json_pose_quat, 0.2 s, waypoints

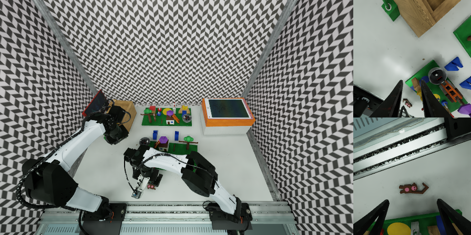R 123 100 58, -25 7 -97, 31 95 -2, 91. L 326 266 153, 20 13 -97, 66 -75 4, 33. Camera -47 -54 795, 64 1 -77, 0 -100 -1
{"right": {"position": [0.123, 0.100, 0.058], "rotation": [0.131, -0.155, -0.979, -0.013], "gripper": 0.091}, "left": {"position": [0.326, 0.266, 0.153], "rotation": [0.023, -0.928, -0.354, -0.116], "gripper": 0.033}}

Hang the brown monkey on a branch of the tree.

{"right": {"position": [0.117, 0.099, 0.032], "rotation": [0.133, -0.157, -0.979, -0.013]}, "left": {"gripper": 0.034}}
